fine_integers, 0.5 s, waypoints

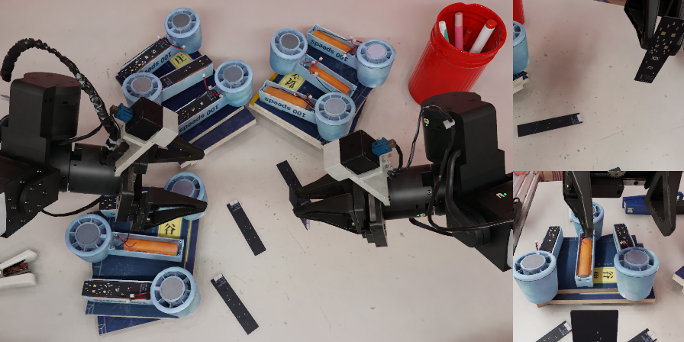R 218 -69 178, 4 95 -32, 100 -5 -4, 18. L 257 65 165, 5 -94 -34, -99 -10 14, 74. Camera -2 -3 711, 44 -2 -90, -2 -100 1
21787,-6887,17759,-15055,-13858,-10292,1848,25679,6483,16458,15800,-12921,9664,7412

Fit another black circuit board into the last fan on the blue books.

23514,-2680,22431,-12232,-11992,-11963,0,23366,2798,19253,12229,-11963,11994,7399
